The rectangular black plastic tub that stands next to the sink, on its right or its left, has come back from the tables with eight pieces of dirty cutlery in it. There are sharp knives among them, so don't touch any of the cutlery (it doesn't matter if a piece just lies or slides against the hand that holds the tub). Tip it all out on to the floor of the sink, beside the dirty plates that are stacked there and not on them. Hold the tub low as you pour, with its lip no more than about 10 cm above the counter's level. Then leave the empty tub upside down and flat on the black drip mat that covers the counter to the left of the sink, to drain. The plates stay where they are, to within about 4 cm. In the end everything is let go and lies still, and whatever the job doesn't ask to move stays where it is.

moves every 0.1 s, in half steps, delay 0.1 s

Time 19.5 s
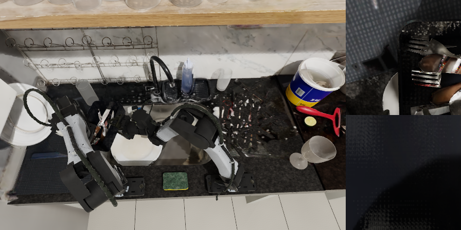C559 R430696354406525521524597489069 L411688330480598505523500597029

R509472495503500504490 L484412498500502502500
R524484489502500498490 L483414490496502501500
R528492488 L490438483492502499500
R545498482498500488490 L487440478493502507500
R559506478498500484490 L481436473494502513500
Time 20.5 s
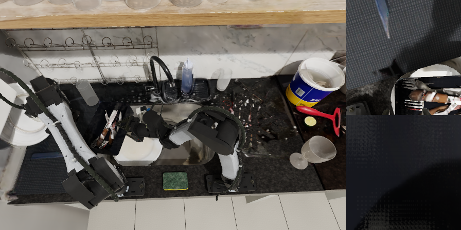C559 R444688347407529521527596491069 L404659330466594509524499597029

R591544486492500467490 L471452478503500527500
R595546484490498466490 L472458482501500524500
R601544487490498466490 L474464484501498522500
R600544489490496468490 L477468489501500520500
R607548488488494466490 L479472493502500518500
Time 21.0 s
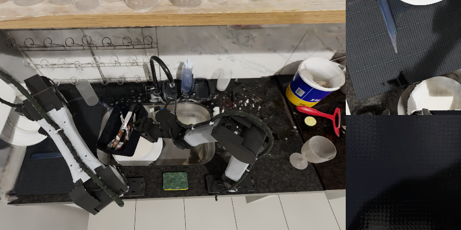C559 R460689346411539524538592490069 L401653327455589511524501597029

R581550485488494470490 L480476495504500517500
R581552483488492472490 L482480498504498513500
R585552481488490472490 L484482498503498510500
R601554481486488472490 L486484498503498510500
R585548483485490474490 L486486498503498510500
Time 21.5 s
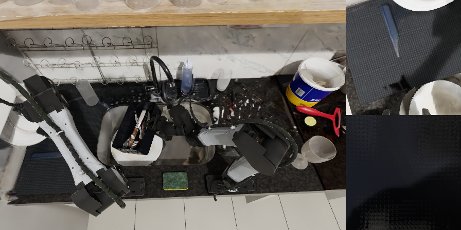C559 R475689348415547525546588490069 L400651326452587511525501597029

R582548479485488476490 L488486498503498508500
R584550473485484474490 L490488499501498508500
R599552469483484474490 L492490499
R583550469481486475490 L496494499
R579552464479484473490
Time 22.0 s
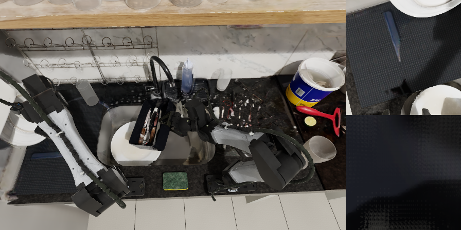C559 R491689353420553529553584492069 L398650326449585511523502597029

R582554461478482471490
R592550460476480469490
R597540467480482465490
R594532464481480463490
R580528458480478465490
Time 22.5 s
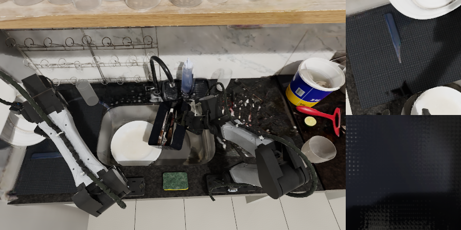C559 R509694355431566529567574493069 L398650326448585511523502597029

R581536454477480459490
R585544455476482450490
R579564464473484444490
R574582474469486441490
R561604480464488441490
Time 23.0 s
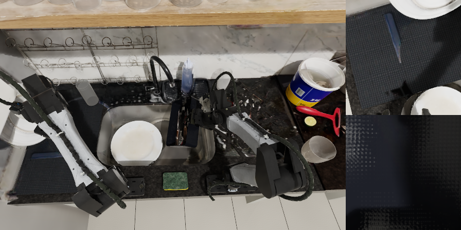C559 R522696359448580529584554501069 L398650326448585511523502597029

R555612481461492442490
R542590473464494455490
R527572461470496456490
R517558452474498452490
R509550449474502450490
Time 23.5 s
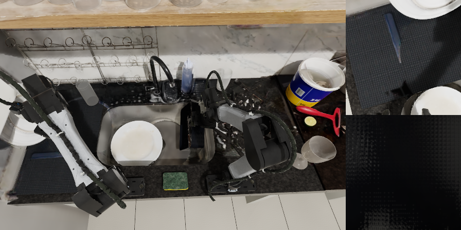C559 R528710362472594522596528501069 L398650326448585511523502597029

R511548445472508450490
R522540444472512452490
R530534443472514450490
R536530442470514450490
R540530441469512447490
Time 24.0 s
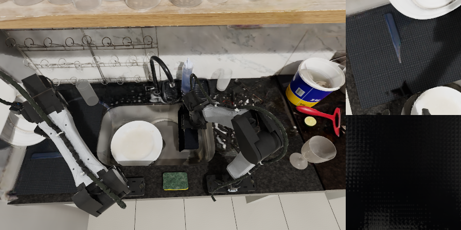C559 R521712362489596524599511503069 L398650326448585511523502597029

R542530439469512445490
R547528436469512443490
R549526436469510441490
R553524436469510441490
R557522439472510440490
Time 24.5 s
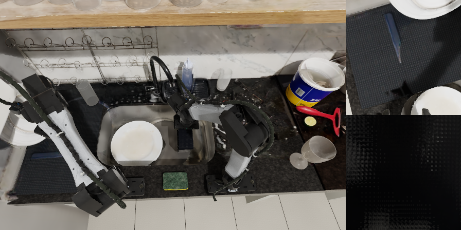C559 R516713362501597524600499501069 L398650326448585511523502597029

R563518440472510440490
R569516439471508444490
R573514439471508442490
R575514439473508442490
R576514442473506444490
